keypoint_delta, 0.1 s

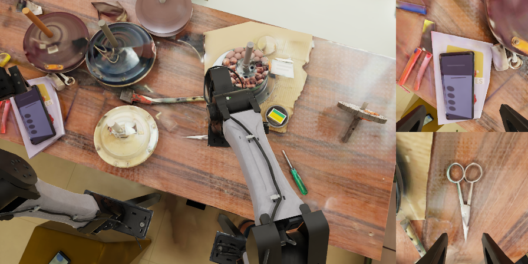R 61 687 133, -2 100 1, -2 1 -100, 45. L -491 635 227, -8 98 18, 91 0 42, 92. Camera 760, 0 98 19, 100 0 0

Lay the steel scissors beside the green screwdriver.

R500510502503502502504500493 L500500500504500502496500498
